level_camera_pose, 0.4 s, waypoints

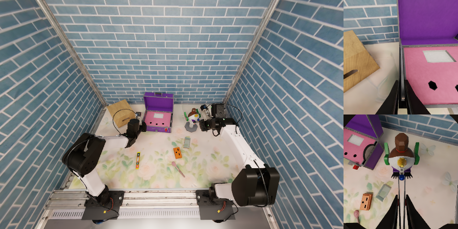R 203 612 431, -20 80 56, 95 0 33, 17. L -216 711 519, 8 43 90, 100 0 -9, 13. Camera 801, 1 77 64, 100 -1 0
R551653358480580556595500533017 L446678380508543590600500491013

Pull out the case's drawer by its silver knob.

R551653358480580556595500533014 L448667373508543590600500491013
